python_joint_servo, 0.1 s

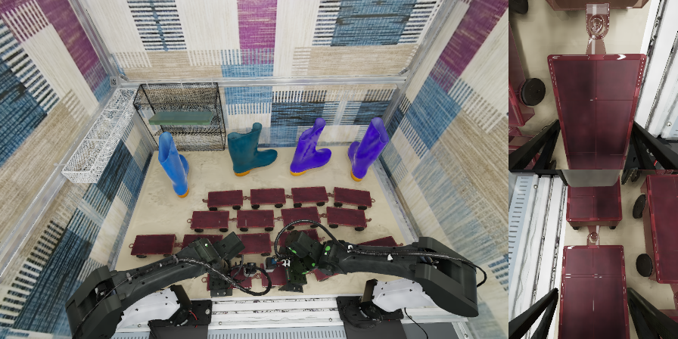R joints 59 78 31 -13 -19 -28, 102 -25 39, -5 58 -82, 100 5 -2, 92. L joints -53 65 32 -51 3 35, 98 159 39, 1 -14 -99, -100 -4 -1, 92. Camera -114 57 879, 63 0 -78, -2 -100 -2
right.servo_j([1.034, 1.358, 0.543, -0.221, -0.332, -0.494])
right.gripper.move(0.092)
left.servo_j([-0.928, 1.132, 0.567, -0.884, 0.060, 0.606])
left.gripper.move(0.092)

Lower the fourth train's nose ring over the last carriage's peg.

right.servo_j([1.033, 1.267, 0.600, -0.331, -0.333, -0.495])
left.servo_j([-0.924, 1.106, 0.664, -1.011, 0.063, 0.609])
left.gripper.move(0.093)
